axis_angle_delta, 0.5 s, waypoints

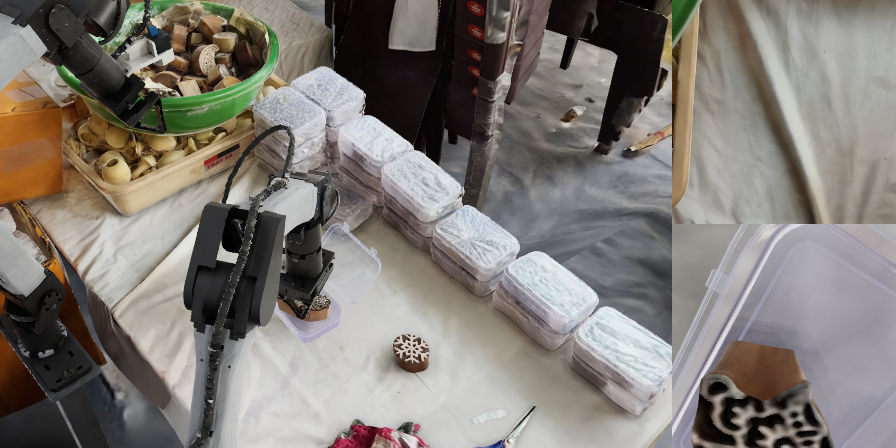R 354 -20 39, 0 -2 -100, 92 39 -1, 42. L 281 281 302, 46 0 -89, 2 -100 1, 93. Camera -118 -596 917, 50 53 -68, 73 -68 0

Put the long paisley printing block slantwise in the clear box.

right position: -0.2 -1.6 -1.3; rotation: 0.01 -0.04 1.00 10.3; gripper: 0.0
left position: 0.0 0.0 0.0
